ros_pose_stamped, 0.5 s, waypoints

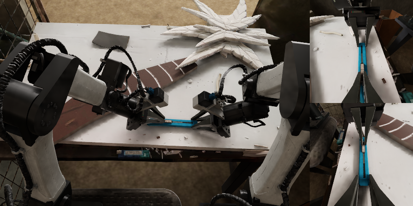R 259 -118 13, 3 83 -56, 100 -4 -1, 23. L 264 -17 22, -3 -86 -51, -100 5 -1, 6. Camera -117 4 692, 54 0 -84, 2 -100 2
right_pose: {position: {x: 0.2589, y: -0.1176, z: 0.0129}, orientation: {x: -0.638, y: -0.611, z: -0.336, w: 0.328}}
right_gripper: {position: 0.0227}
left_pose: {position: {x: 0.2642, y: -0.0168, z: 0.0221}, orientation: {x: 0.597, y: -0.631, z: 0.346, w: 0.355}}
left_gripper: {position: 0.0064}

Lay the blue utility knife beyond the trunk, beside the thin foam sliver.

right_pose: {position: {x: 0.2595, y: -0.1204, z: 0.0091}, orientation: {x: -0.640, y: -0.617, z: -0.327, w: 0.320}}
right_gripper: {position: 0.0000}
left_pose: {position: {x: 0.2619, y: -0.0278, z: 0.0207}, orientation: {x: 0.598, y: -0.627, z: 0.343, w: 0.362}}
left_gripper: {position: 0.0000}
